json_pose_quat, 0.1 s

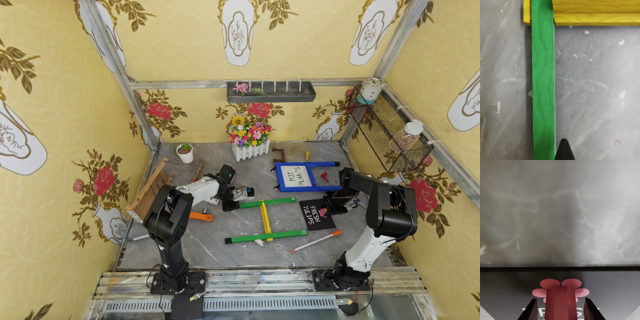R 278 -327 26, -3 27 -96, -100 -9 0, 38. L 298 82 50, 4 -42 -91, -100 -10 0, 0. Camera -140 64 889, 65 0 -76, -1 -100 -1
{"right": {"position": [0.278, -0.327, 0.026], "rotation": [0.091, -0.730, 0.670, 0.102], "gripper": 0.038}, "left": {"position": [0.298, 0.082, 0.050], "rotation": [0.145, 0.724, -0.656, 0.159], "gripper": 0.000}}

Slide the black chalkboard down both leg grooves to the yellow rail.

{"right": {"gripper": 0.000}, "left": {"rotation": [0.145, 0.724, -0.656, 0.158]}}
